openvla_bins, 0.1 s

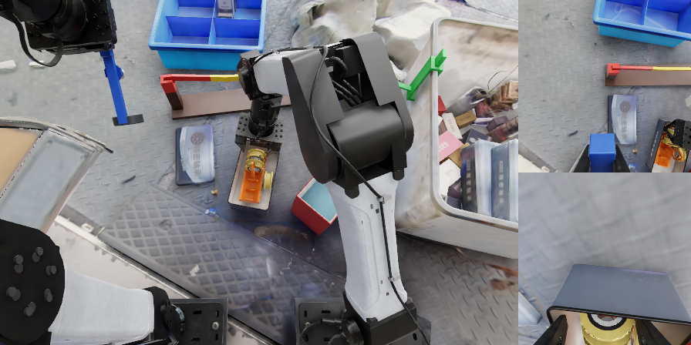R -7 -56 685, -14 49 86, 98 19 5, 57. L -241 -201 430, -6 -12 99, 99 -12 4, 16. Camera 659, 0 -39 -92

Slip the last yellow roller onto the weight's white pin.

128 128 128 128 128 128 151 128 128 128 128 128 128 0
